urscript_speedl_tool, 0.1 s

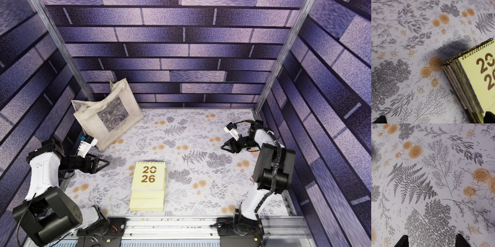R 219 769 483, -69 67 26, 60 35 72, 45. L -381 704 357, 56 71 43, 81 -37 -45, 94. Camera 882, 1 77 64, 100 -1 0

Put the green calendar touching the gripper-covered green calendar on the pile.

speedl(in_tool([0.000, 0.000, 0.000, 0.00, 0.00, 0.00]), a=5) # right
rq_move(136) # right
speedl(in_tool([0.002, 0.004, 0.001, 0.00, 0.00, 0.00]), a=5) # left
rq_move(0) # left
